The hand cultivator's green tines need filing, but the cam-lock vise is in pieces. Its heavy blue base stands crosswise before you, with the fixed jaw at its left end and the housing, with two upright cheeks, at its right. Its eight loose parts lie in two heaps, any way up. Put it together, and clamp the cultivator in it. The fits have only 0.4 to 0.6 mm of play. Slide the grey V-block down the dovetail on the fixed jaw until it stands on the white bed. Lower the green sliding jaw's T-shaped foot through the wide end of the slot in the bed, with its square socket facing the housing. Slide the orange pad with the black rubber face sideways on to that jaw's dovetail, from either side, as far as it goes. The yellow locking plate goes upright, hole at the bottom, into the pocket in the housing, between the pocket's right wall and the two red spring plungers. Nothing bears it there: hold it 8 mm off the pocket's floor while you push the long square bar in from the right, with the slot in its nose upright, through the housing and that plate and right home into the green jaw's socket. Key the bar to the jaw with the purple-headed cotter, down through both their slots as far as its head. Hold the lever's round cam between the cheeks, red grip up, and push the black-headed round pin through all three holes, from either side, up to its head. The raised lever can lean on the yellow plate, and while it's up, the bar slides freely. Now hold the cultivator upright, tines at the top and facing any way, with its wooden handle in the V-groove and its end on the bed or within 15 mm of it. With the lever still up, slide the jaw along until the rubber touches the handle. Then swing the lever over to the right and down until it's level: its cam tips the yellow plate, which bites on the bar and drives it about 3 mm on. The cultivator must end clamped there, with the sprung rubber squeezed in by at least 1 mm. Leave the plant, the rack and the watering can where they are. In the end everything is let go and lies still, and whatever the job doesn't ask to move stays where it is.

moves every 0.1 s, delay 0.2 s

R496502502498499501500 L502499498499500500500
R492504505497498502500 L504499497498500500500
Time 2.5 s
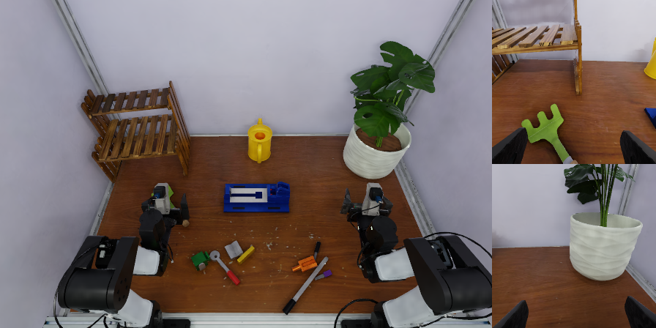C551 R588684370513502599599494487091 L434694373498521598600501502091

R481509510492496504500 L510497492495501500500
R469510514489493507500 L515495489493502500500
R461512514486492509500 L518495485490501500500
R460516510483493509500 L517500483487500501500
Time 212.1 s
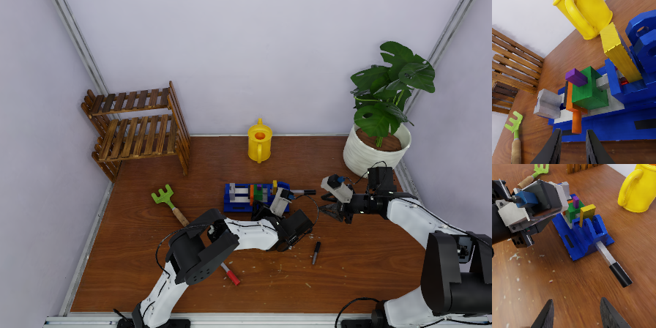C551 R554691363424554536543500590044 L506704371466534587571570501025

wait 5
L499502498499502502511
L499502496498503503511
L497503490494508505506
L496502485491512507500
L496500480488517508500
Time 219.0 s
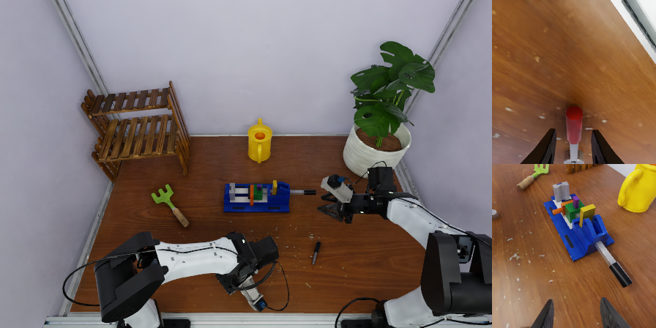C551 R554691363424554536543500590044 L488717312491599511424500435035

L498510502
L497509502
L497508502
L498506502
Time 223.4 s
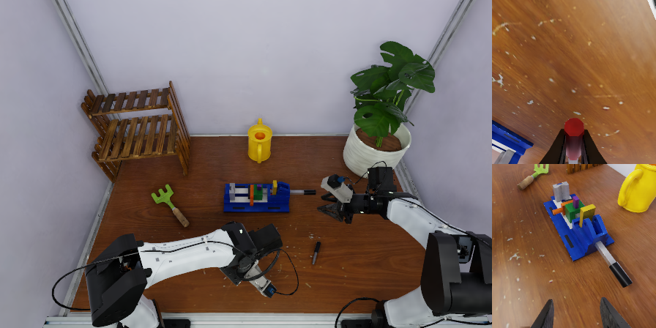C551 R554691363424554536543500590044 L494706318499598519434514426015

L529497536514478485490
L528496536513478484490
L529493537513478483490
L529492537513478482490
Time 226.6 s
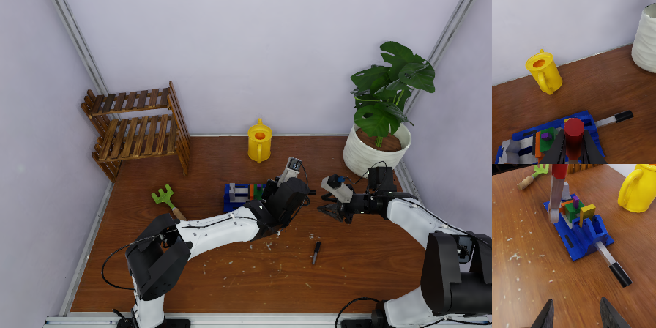C551 R554691363424554536543500590044 L526670375518536592596514476015

L500474521512485469490
L499475520512485469490
L499482519511487471490
L498488517510488473490
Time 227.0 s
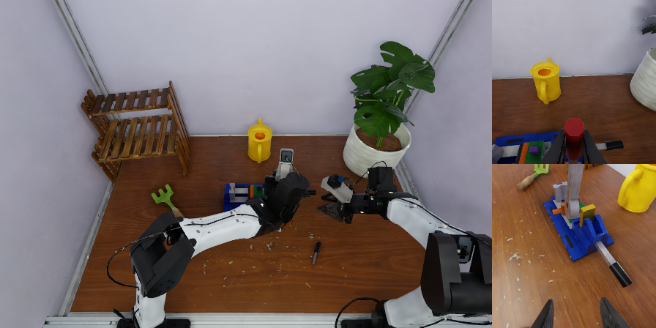C551 R554691363424554536543500590044 L526665380513526596599492489015

L497497514509491479490
L498503511507493484490
L498506508506495488490
L498511507505496491490
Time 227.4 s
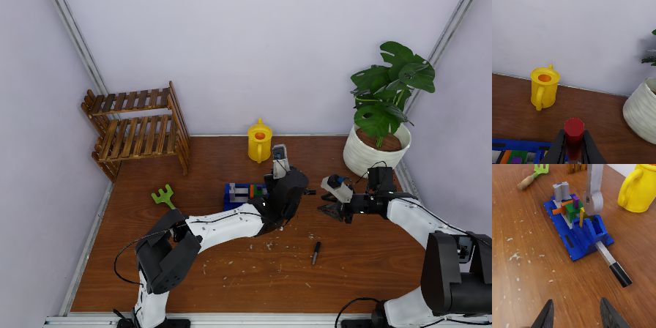C551 R554691363424554536543500590044 L525663383509518598596474496015

L497513506504496493490
L497514506503497495490
L497514505503497496490
L497512504503497496490
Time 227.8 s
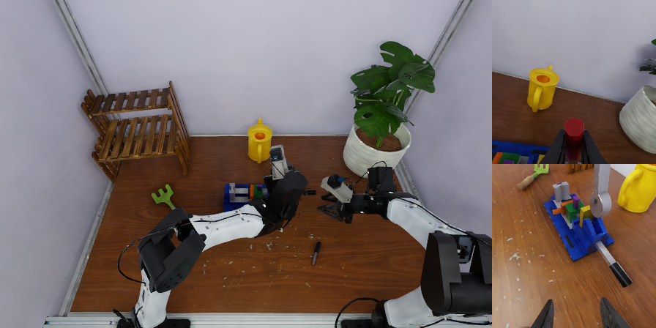C551 R554691363424554536543500590044 L525664384509516598595470497015

L498510504503497496490
L498509504502498496490
L498508504502498496490
L498508504502498497490
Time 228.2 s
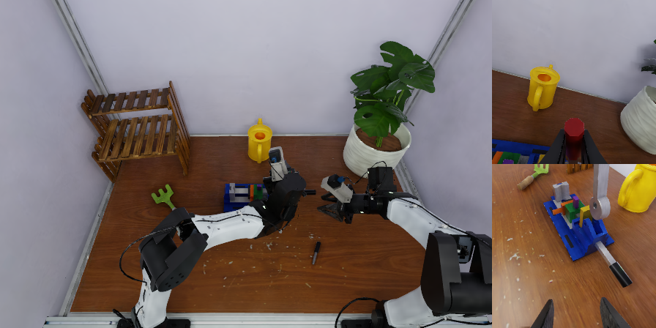C551 R554691363424554536543500590044 L525665384508516598595469497015

L498508503502498497490
L499506503502498498490
L499502502502499498490
L500497502502499497490
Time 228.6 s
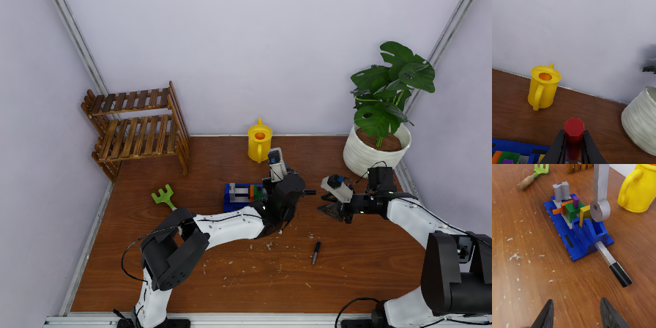C551 R554691363424554536543500590044 L524667384508516598595468498015

L500495501502499498490
L500497500
hold
hold
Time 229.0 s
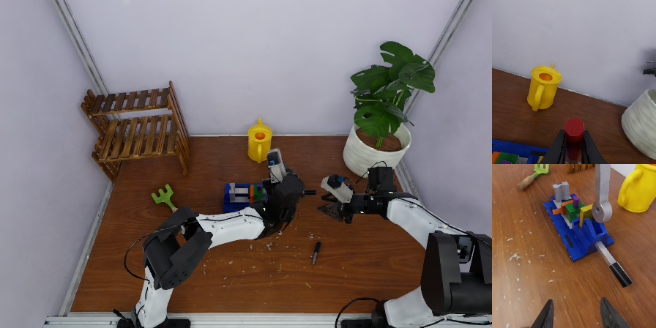C551 R554691363424554536543500590044 L524667385506514599594466499015

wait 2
L500502500
L500503500
L498505501
L496507502
L494508503
L493508504
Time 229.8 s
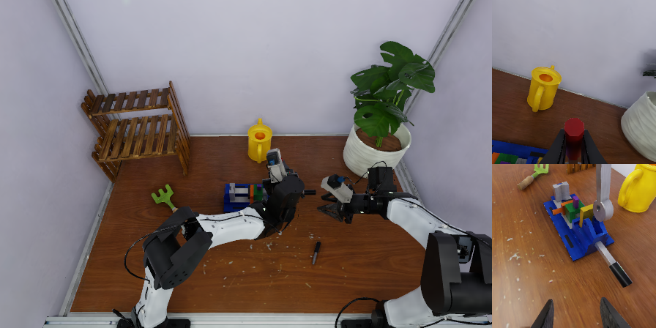C551 R554691363424554536543500590044 L524668385506513599594466499015

L495506503
L498504502
L501502501
L502501501
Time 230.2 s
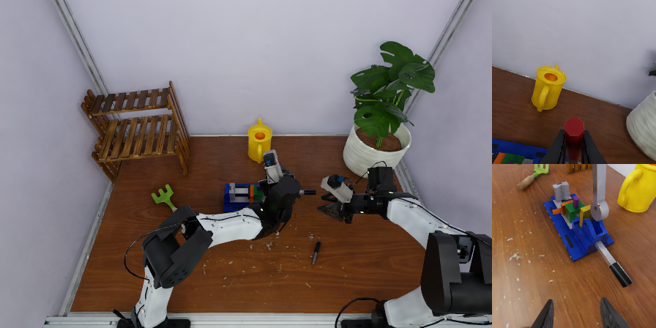C551 R554691363424554536543500590044 L521670386505514599594466500015

L501502501
L501502501
L501502501
hold
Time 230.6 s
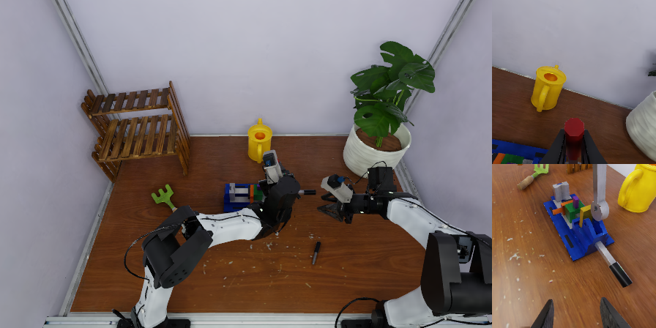C551 R554691363424554536543500590044 L521670386505513599594466500015

hold
hold
hold
hold
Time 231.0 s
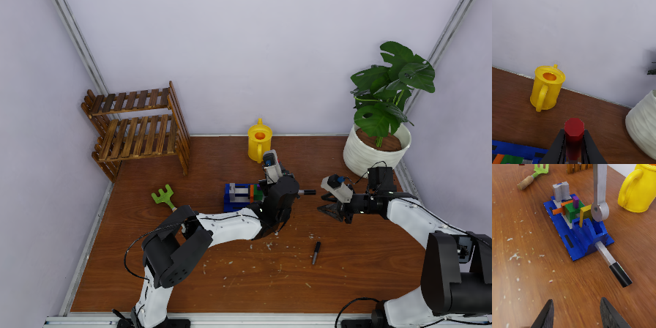C551 R554691363424554536543500590044 L521670386506514599594466499015

hold
L499501500
hold
L498503501
L497503501
L497505502
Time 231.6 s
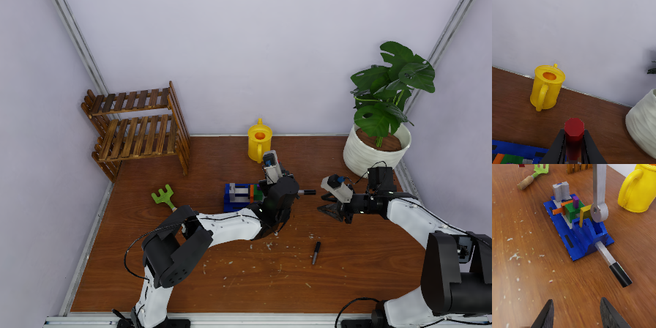C551 R554691363424554536543500590044 L521671386506514599594466499015

L497505501
L498504501
L499504500
L500503500
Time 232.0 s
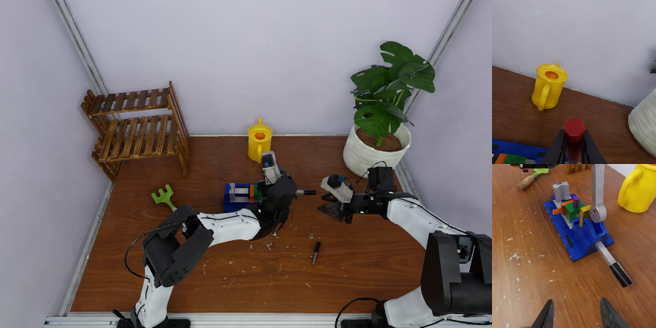C551 R554691363424554536543500590044 L520672387506514599594467499015

L500503500
L499504500
L499505501
L499506501
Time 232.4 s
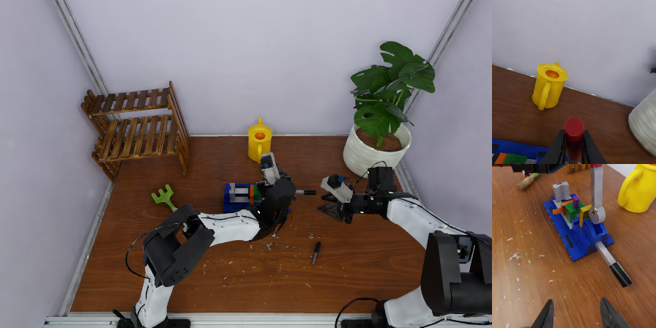C551 R554691363424554536543500590044 L520673387506514599594466499015

L499507501
L498506501
L498506501
L498506501
